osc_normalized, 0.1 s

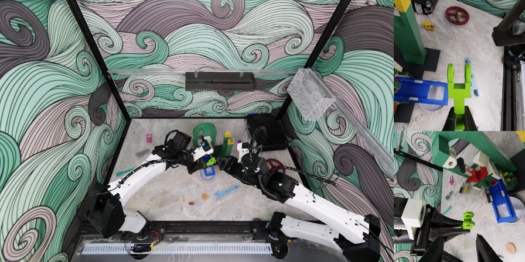R 223 -52 270, 67 59 -46, 1 -62 -79, 39. L 236 17 205, 7 -76 -65, -95 -26 20, 10. Camera -126 57 887, 64 0 -76, 0 -100 0

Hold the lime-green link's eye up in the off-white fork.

[0.000, 0.000, 0.000, 0.000, 0.000, 0.000, 0.14, 0.001, -0.001, 0.003, 0.000, 0.000, 0.000, 1.00]
